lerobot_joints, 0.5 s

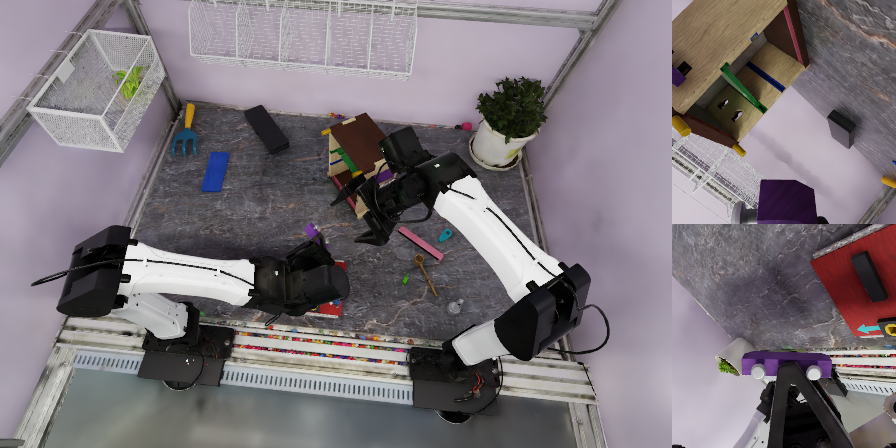R joints 35 85 83 -63 -35 76, 224 -34 243, -4 67 -74, -58 -62 -53, 83. L joints -79 81 50 -25 -61 82, 203 33 177, 90 -9 -42, -23 73 -65, 18. Camera -160 -30 888, 50 3 -87, 10 -100 2
{"right_j1.pos": 34.8, "right_j2.pos": 85.3, "right_j3.pos": 82.9, "right_j4.pos": -63.0, "right_j5.pos": -35.2, "right_j6.pos": 76.0, "right_grip.pos": 93, "left_j1.pos": -78.6, "left_j2.pos": 80.8, "left_j3.pos": 49.6, "left_j4.pos": -25.4, "left_j5.pos": -61.2, "left_j6.pos": 81.5, "left_grip.pos": 20}

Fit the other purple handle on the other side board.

{"right_j1.pos": 34.9, "right_j2.pos": 85.7, "right_j3.pos": 82.7, "right_j4.pos": -64.2, "right_j5.pos": -35.8, "right_j6.pos": 75.8, "right_grip.pos": 94, "left_j1.pos": -79.3, "left_j2.pos": 82.3, "left_j3.pos": 51.8, "left_j4.pos": -18.5, "left_j5.pos": -62.6, "left_j6.pos": 87.2, "left_grip.pos": 0}
